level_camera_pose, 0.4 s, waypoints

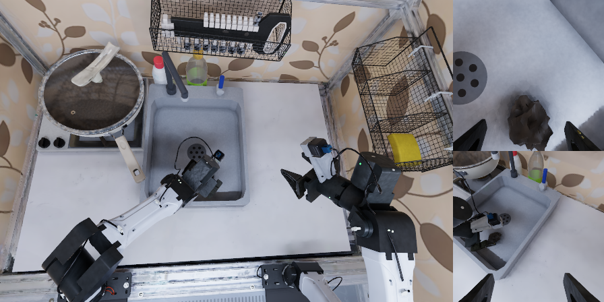R 244 555 164, -48 62 62, 79 1 61, 73. L 29 812 189, 30 87 38, 78 0 -62, 80. Camera 862, 11 94 33, 99 -12 0
R561639291452562562579501561073 L507703297530587538578500438080

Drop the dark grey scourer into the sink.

R561639291452562562579501561074 L506688295530588538578501438080
